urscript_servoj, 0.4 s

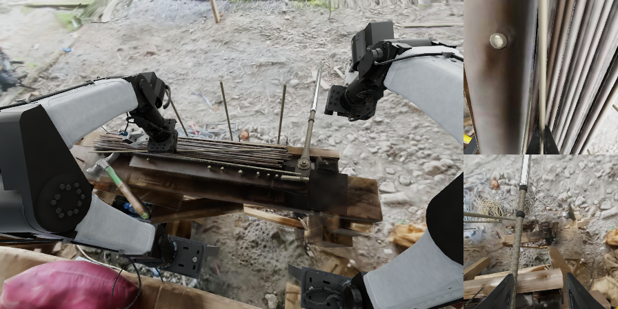R joints 8 111 91 -50 5 12, 445 -184 114, 35 -4 -94, -9 -100 1, 54. L joints 11 97 65 -59 0 -88, 281 288 62, -2 -1 -100, 99 16 -2, 5. Camera 54 2 563, 42 18 -89, 20 -97 -10
servoj([0.1350, 1.9293, 1.5847, -0.8788, 0.0856, 0.2094]) # right
rq_move(110) # right
servoj([0.2005, 1.6944, 1.1328, -1.0342, 0.0075, -1.5344]) # left
rq_move(241) # left

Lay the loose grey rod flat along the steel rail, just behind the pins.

servoj([0.1703, 2.1132, 1.6862, -0.7930, 0.1185, 0.2855]) # right
rq_move(117) # right
servoj([0.2011, 1.7048, 1.1444, -1.1034, 0.0083, -1.5511]) # left
rq_move(255) # left
